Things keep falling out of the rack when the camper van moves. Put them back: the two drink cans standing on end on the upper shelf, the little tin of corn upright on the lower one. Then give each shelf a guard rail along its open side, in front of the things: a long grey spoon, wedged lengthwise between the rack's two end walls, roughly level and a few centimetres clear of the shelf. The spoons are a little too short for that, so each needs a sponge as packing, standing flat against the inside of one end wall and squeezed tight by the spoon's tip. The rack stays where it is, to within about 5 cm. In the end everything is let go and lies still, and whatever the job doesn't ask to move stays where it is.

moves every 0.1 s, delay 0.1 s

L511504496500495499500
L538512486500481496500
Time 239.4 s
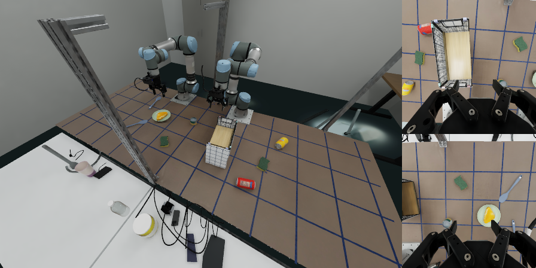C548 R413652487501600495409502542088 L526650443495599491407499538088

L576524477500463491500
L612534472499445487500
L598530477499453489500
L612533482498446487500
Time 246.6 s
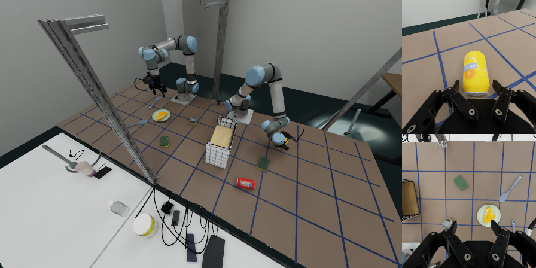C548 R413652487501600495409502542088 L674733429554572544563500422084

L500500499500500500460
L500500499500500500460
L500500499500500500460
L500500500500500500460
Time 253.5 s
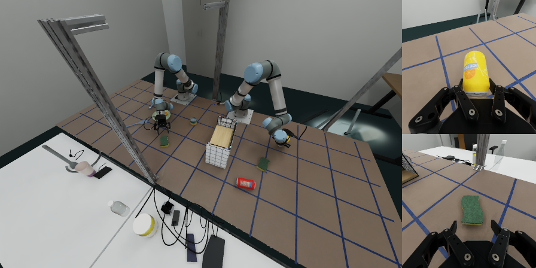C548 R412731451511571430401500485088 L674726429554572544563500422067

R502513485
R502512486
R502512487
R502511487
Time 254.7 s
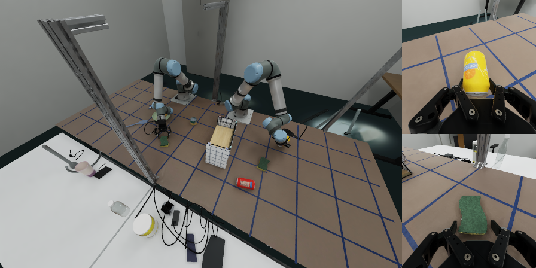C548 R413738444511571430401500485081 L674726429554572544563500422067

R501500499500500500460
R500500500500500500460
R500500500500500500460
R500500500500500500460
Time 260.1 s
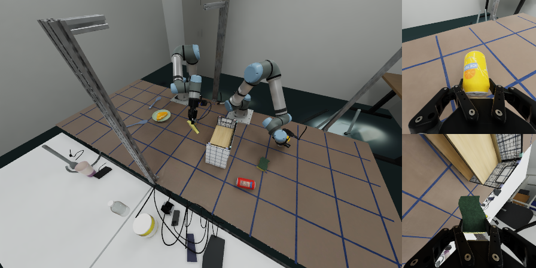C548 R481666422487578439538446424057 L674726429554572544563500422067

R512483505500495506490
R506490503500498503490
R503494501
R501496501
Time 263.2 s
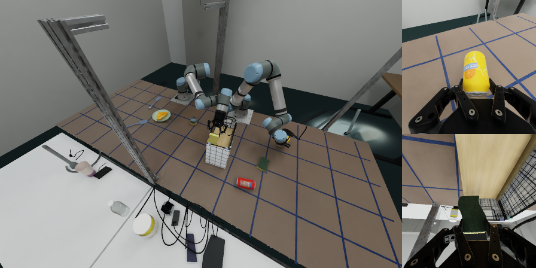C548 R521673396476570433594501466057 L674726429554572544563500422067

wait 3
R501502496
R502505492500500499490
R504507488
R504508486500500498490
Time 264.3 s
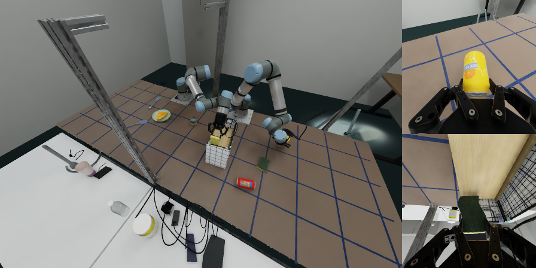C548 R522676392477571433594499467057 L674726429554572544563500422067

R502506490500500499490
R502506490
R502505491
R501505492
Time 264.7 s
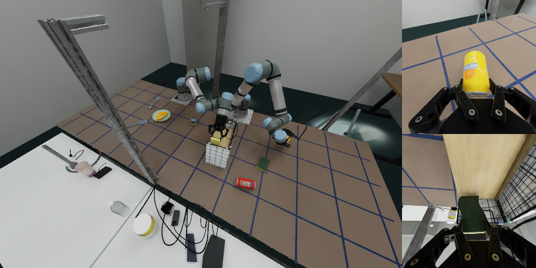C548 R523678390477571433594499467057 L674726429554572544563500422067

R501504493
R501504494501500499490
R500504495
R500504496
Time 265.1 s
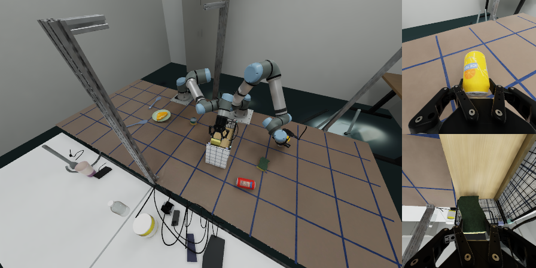C548 R524679388478571433594498467057 L674726429554572544563500422067

R499504497
R499504497
R499504498
R499504498
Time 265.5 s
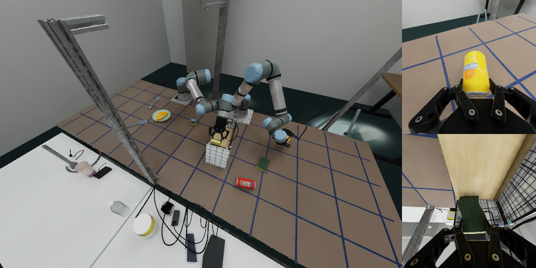C548 R524680388478572434594498467057 L674726429554572544563500422067

R499504498
R499504498
R499504498
R499504498
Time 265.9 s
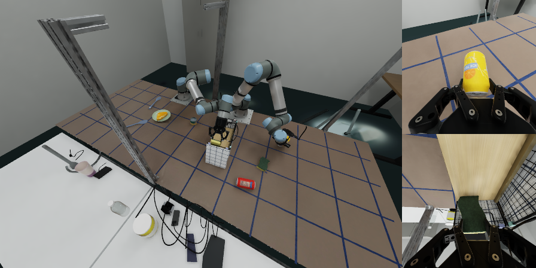C548 R524681387478572434594498467057 L674726429554572544563500422067

R499504498
R499504498
R499503499
R499503499
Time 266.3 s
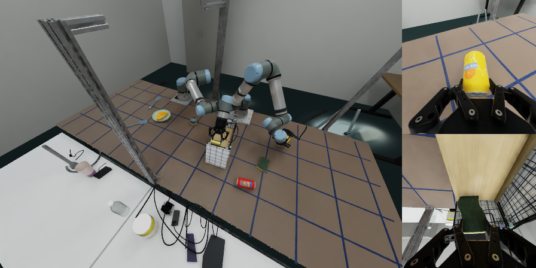C548 R524681387478572434594498467057 L674726429554572544563500422067

R499502499
R499501499
hold
hold
hold
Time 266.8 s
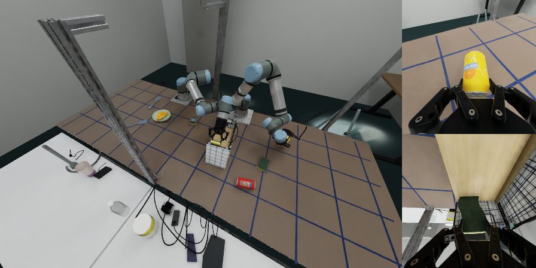C548 R523682387478572434594498467057 L674726429554572544563500422067

R500499500499500500532
R500499500499500500532
R500499500499500500532
R500500500500500500532
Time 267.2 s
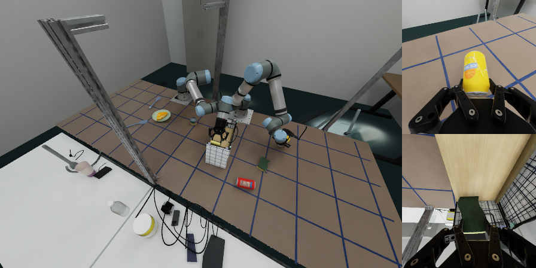C548 R523682387478571433594498467060 L674726429554572544563500422067

R500499500500500500525
R500498500500500500509
hold
hold
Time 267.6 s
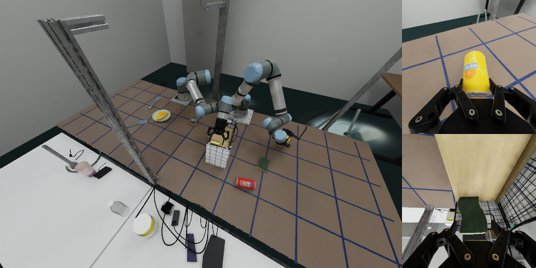C548 R523682387478571433594498467088 L674726429554572544563500422067

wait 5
R501496505
R503492509
R504489512
R506487515
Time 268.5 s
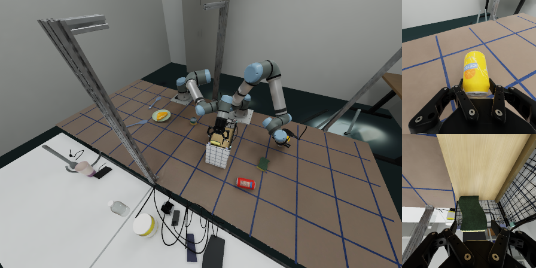C548 R523681388478571433594498467088 L674726429554572544563500422067

R506485516
R506484517
R507484517
R507484517
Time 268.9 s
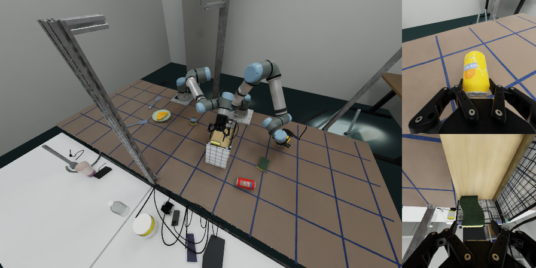C548 R524677391478571433594498467088 L674726429554572544563500422067

R506488514
R504486511
R503484509
R503482508
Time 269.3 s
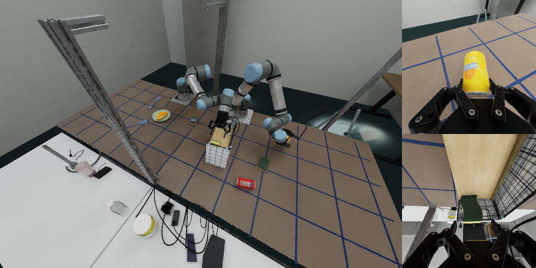C548 R526673394478571433594498467088 L674726429554572544563500422067

R503484506
R502488504
R502492502
R501496501
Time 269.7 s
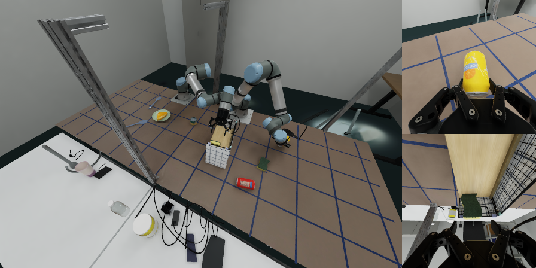C548 R526669396478571433594498467088 L674726429554572544563500422067

R501498501
hold
hold
hold
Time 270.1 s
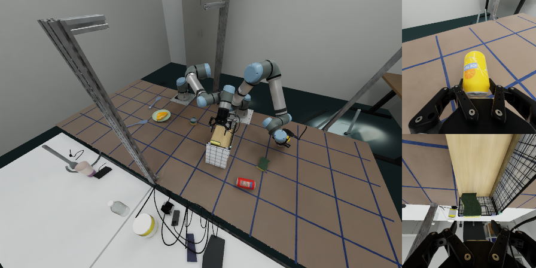C548 R526668396478571433594498467088 L674726429554572544563500422067

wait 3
R498505503503499500500
R490515511509498501500
R480529524518497502500
R467542540528496502500
R458551558536496502500
R452554574542496501500
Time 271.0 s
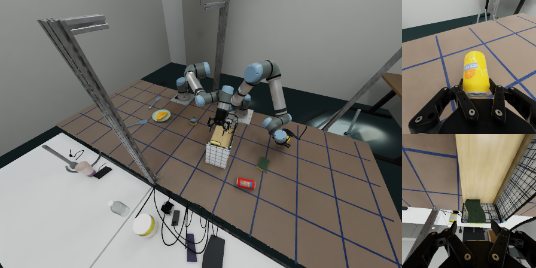C548 R523674401478579442595503469088 L674726429554572544563500422067

R451550583543497500500
R456542583540498499500
R465530569531499499500
R477519548521500499500
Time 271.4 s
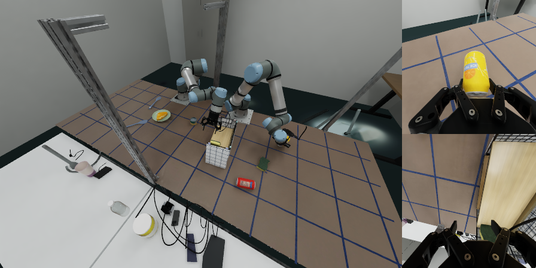C548 R512686419479594472596514475088 L674726429554572544563500422067

R486510529512500499500
R492505515507500499500
R495503507503500499500
R497501503
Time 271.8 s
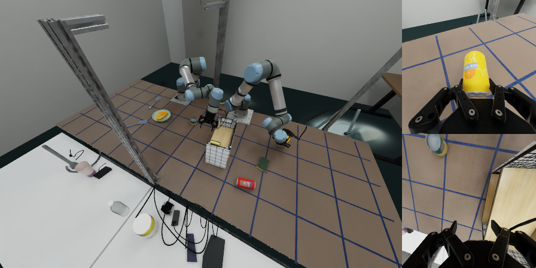C548 R508689428480597485596516477088 L674726429554572544563500422067

R498501501
hold
hold
hold
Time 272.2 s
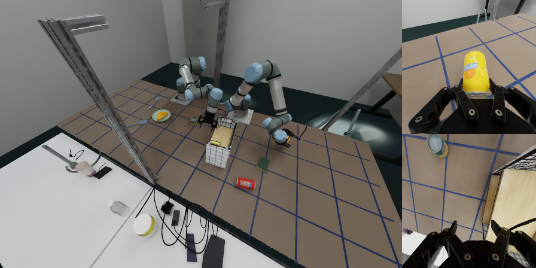C548 R507690429481597486596516477088 L674726429554572544563500422067

hold
R496507503503500500500
R485525512511500499500
R469551529522501497500
R452578551536502494500
R438597575549504489500
R448579565541504490500
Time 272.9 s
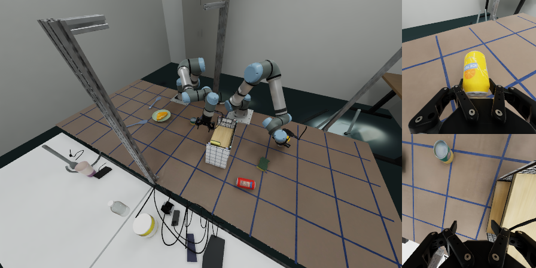C548 R500700435483599501596517479088 L674726429554572544563500422067

R445578582548507486500
R445570595553511481500
R458553579543510484500
R459544589548514479500
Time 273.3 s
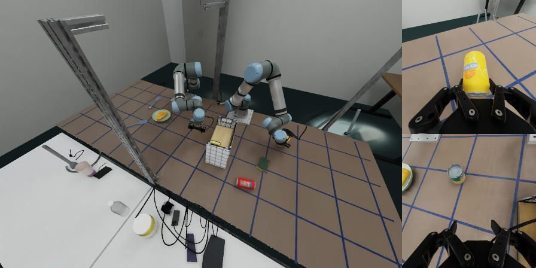C548 R487719454495591540597514480088 L674726429554572544563500422067

R464531591549518476500
R468519591552522473500
R473507583550524472500
R480498567543524475500
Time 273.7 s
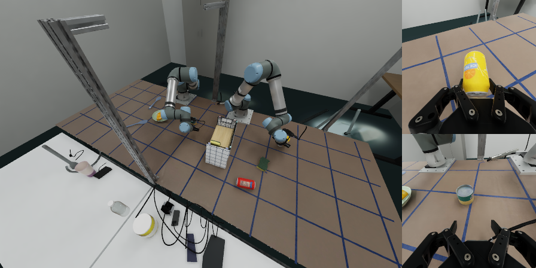C548 R477728475518567572596506471088 L674726429554572544563500422067

R486494547533519481500
R492494529522513488500
R496496516513508493500
R498498508507504496500
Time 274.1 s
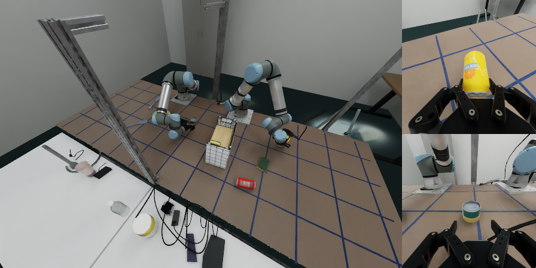C548 R473727488540539583590500457088 L674726429554572544563500422067

R499500504503502498500
R500501502
R500502502
R500502501
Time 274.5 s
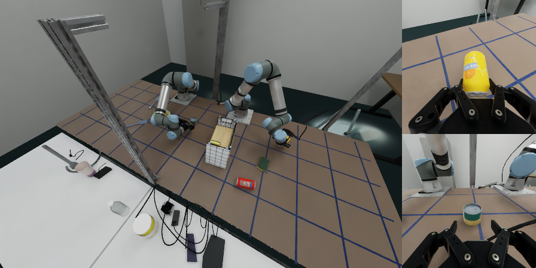C548 R473726490543535583589500454088 L674726429554572544563500422067

hold
hold
hold
hold
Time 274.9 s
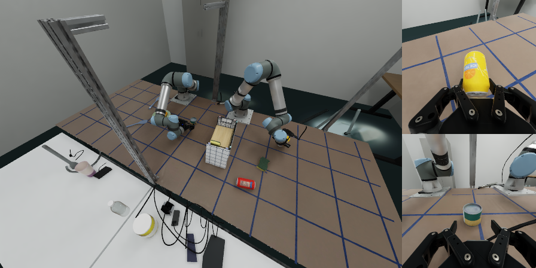C548 R473727490543534583589500454088 L674726429554572544563500422067

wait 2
R503501505
R505503510
R508505515
R510505518
R511506519
R511506520
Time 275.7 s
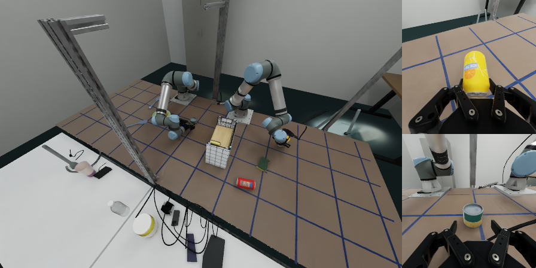C548 R474728493543534584589500454088 L674726429554572544563500422067

R511506520
R511506520
R510505517
R509504516
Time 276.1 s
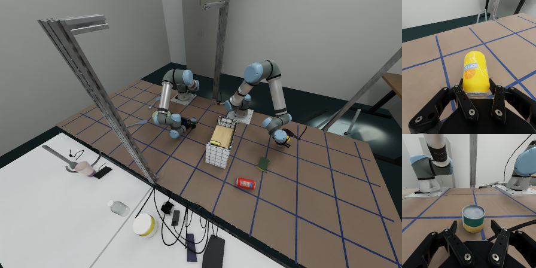C548 R476730498543534584589500454088 L674726429554572544563500422067

R509504515
R507503512
R507503512
R506503511
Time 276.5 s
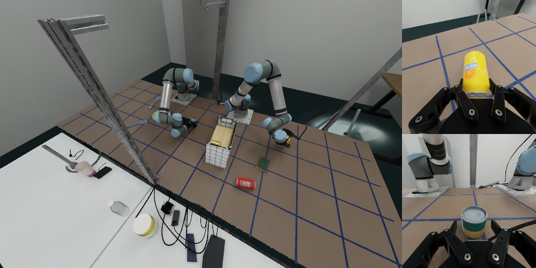C548 R478732501543534584589500454088 L674726429554572544563500422067

R505502509
R504501506
R503500504
R502499502500500500460
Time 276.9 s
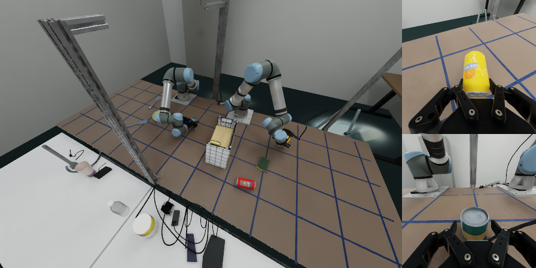C548 R479733504543534584589500454088 L674726429554572544563500422067

R501498501500500500460
R501498500500500500460
hold
R500499500500500500460
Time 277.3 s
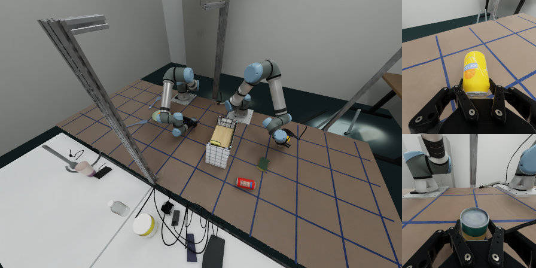C548 R480732504543534584589500454070 L674726429554572544563500422067

R500499500500500500460
R500500500500500500460
R500500500500500500460
hold
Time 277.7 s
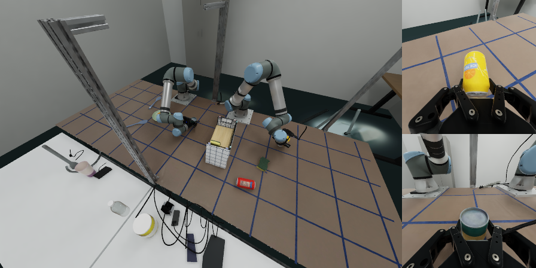C548 R480732504543534584589500454068 L674726429554572544563500422067

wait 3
R500494500
R500488500
R500482500
R500478500
R500476499
R500482499
